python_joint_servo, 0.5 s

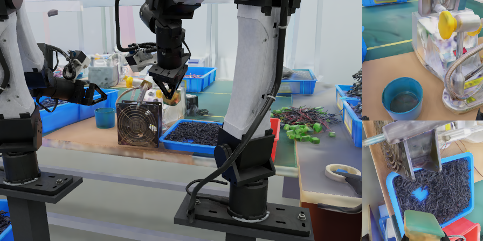R joints 47 83 67 -49 15 -39, 265 -10 154, 47 13 -87, 88 -17 45, 23. L joints 24 78 21 31 42 17, 347 263 114, 89 -33 -32, -34 -94 1, 92. Camera -499 -256 313, 92 26 -28, 27 -96 0
right.servo_j([0.814, 1.454, 1.177, -0.856, 0.261, -0.677])
right.gripper.move(0.023)
left.servo_j([0.423, 1.359, 0.368, 0.542, 0.735, 0.299])
left.gripper.move(0.092)

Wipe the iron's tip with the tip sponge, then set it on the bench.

right.servo_j([1.072, 1.435, 1.069, -0.783, 0.395, -0.665])
right.gripper.move(0.000)
